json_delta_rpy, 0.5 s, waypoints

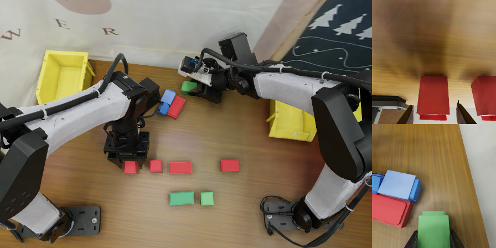R 356 -38 30, 16 69 -71, 97 -23 0, 31. L 138 131 43, -51 3 -86, -2 -100 -2, 45. Camera 49 -2 728, 27 -2 -96, -2 -100 1

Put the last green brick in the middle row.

{"right": {"position": {"x": -19.7, "y": 6.0, "z": 58.0}, "rotation": {"roll": 1.3, "pitch": -1.2, "yaw": 1.4}, "grip": 0.00}, "left": {"position": {"x": 11.9, "y": -9.3, "z": 72.6}, "rotation": {"roll": -13.6, "pitch": -5.5, "yaw": 2.8}, "grip": 0.50}}
